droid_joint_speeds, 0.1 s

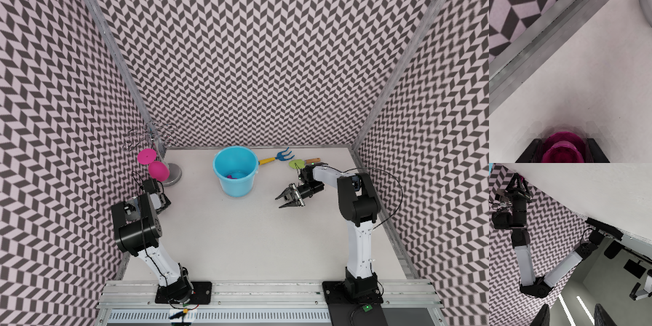R joints 13 127 88 -78 -75 32, 309 -67 126, -33 91 -23, -77 -40 -49, 36. L joints 26 105 52 -7 -10 -18, 354 504 14, 36 37 -86, 71 -70 0, 34. Camera -102 65 887, 64 2 -77, 0 -100 -2

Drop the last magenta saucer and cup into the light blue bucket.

[0.00, 0.00, 0.00, 0.00, 0.00, 0.00, 0.60, 0.00, -0.04, 0.12, -0.18, 0.01, 0.00, 0.70]
